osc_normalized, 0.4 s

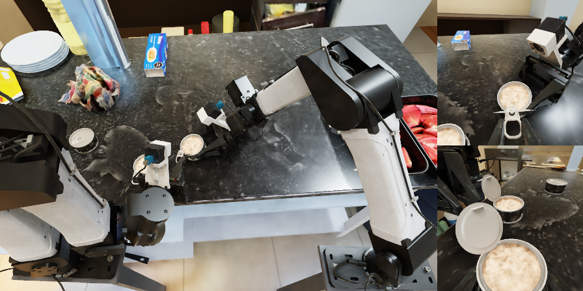R 281 74 27, -44 87 -24, 89 45 -1, 63. L 205 106 73, 95 -22 -22, -21 -98 6, 20. Camera -80 -1 562, 56 3 -83, 3 -100 -1

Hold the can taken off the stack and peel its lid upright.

[0.004, 0.001, 0.002, 0.000, 0.000, 0.000, 0.51, 0.001, 0.001, -0.002, 0.008, 0.004, -0.005, 1.00]
